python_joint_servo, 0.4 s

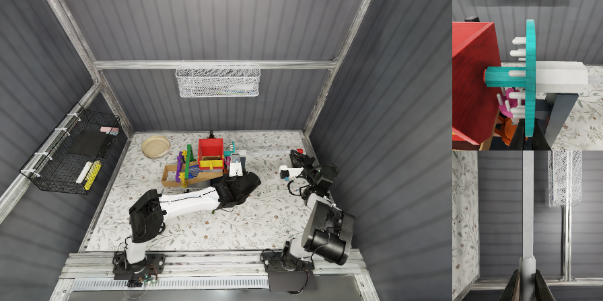R joints -29 82 32 53 -52 -89, 388 -354 237, 91 42 2, -2 0 100, 16. L joints -65 117 90 -14 -62 -36, 342 -91 211, 96 3 -29, 3 -100 0, 5. Camera -119 -55 894, 63 0 -78, -1 -100 -1
right.servo_j([-0.502, 1.430, 0.560, 0.916, -0.904, -1.547])
right.gripper.move(0.016)
left.servo_j([-1.141, 2.037, 1.579, -0.249, -1.082, -0.632])
left.gripper.move(0.005)

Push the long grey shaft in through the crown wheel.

right.servo_j([-0.480, 1.423, 0.548, 0.930, -0.876, -1.543])
right.gripper.move(0.000)
left.gripper.move(0.000)
